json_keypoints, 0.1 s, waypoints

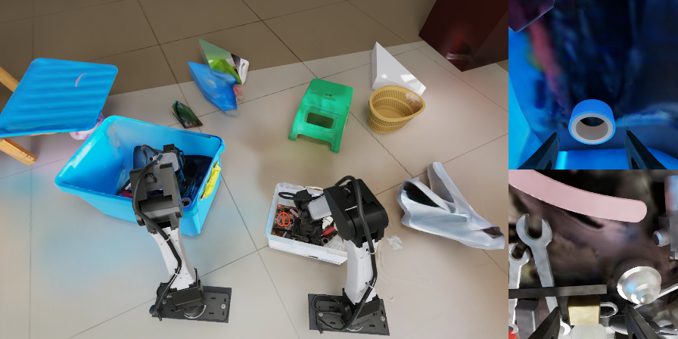R 275 -123 33, 2 -2 -100, -16 -99 1, 56. L 352 341 136, -2 0 -100, 96 -29 -2, 58. Camera -107 45 1030, 57 4 -82, 7 -100 0
{"right": {"points": [272.6, -121.1, 152.6, 281.1, -85.6, 32.2, 269.2, -160.3, 33.1]}, "left": {"points": [355.0, 341.3, 256.0, 389.6, 329.7, 135.3, 315.2, 352.3, 136.8]}}

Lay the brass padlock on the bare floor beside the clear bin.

{"right": {"points": [272.3, -121.2, 152.6, 281.2, -85.8, 32.3, 269.2, -160.2, 33.1]}, "left": {"points": [355.4, 341.8, 258.0, 390.6, 329.7, 137.5, 316.0, 352.7, 138.7]}}
